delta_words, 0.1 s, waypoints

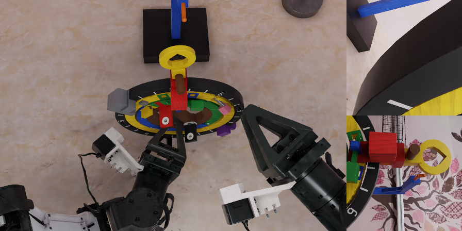R 106 507 207, -66 -13 74, 2 -99 -15, 29. L -5 699 261, 29 9 95, 26 -97 1, 62. Camera 845, 0 92 39, 100 0 0

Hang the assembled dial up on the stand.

R left 2 up 5 away 3 cw 1 tipleft 2 open 1 L down 1 tipaway 0 close 11
